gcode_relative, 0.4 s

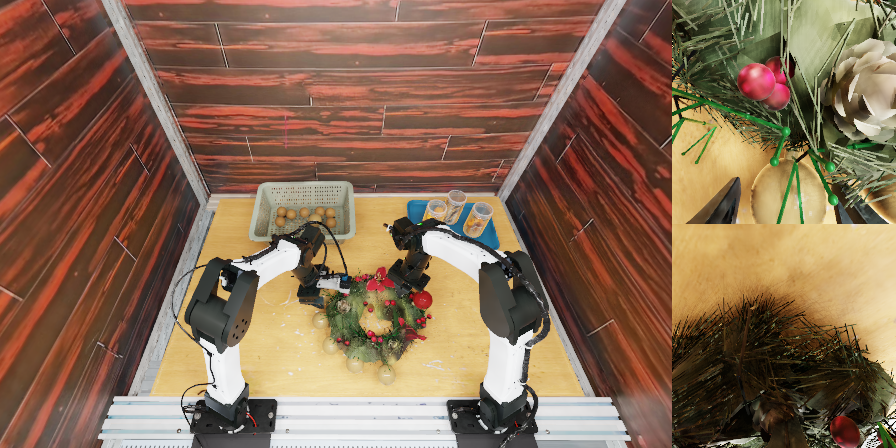R 296 -123 67, -18 17 -97, -61 -79 -2, 0. L 302 102 48, -6 -33 -94, -99 17 0, 66. Camera -126 55 892, 64 1 -77, 0 -100 -1

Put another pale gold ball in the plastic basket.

T1 G91 G1 X0.0 Y0.2 Z0.0 A0.0 B0.0 C0.0 S0.6
T2 G91 G1 X0.0 Y0.0 Z0.0 A0.0 B0.0 C0.0 S65.9
